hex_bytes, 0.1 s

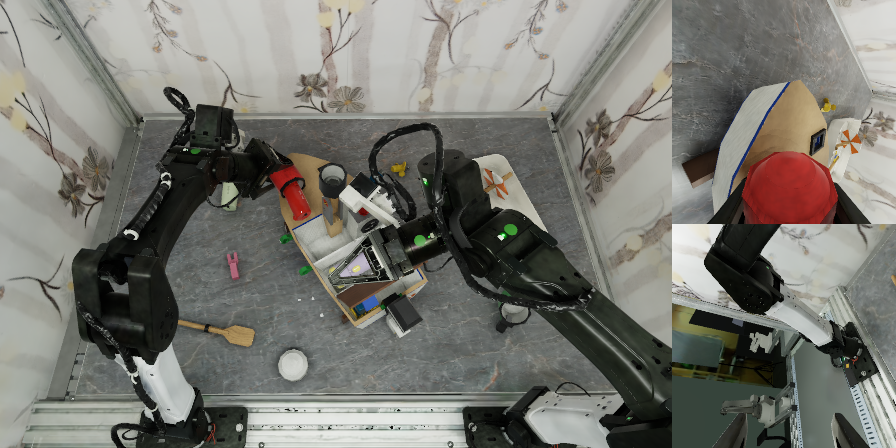R 5 518 181, -92 19 -35, 5 92 38, 54. L -118 704 472, 60 69 41, 60 -72 35, 56. Camera 858, 0 89 45, 100 0 0

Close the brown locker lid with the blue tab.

800800800800800800760800800800806809804CAA
